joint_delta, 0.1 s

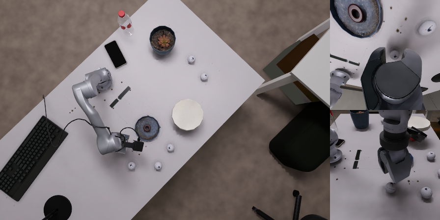R joints -28 111 -79 58 0 31, 308 -165 74, 0 0 -100, 52 -85 0, 58. Camera 424 42 1324, -5 5 -100, 74 68 0

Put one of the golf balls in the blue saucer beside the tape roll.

R450499494507501500501
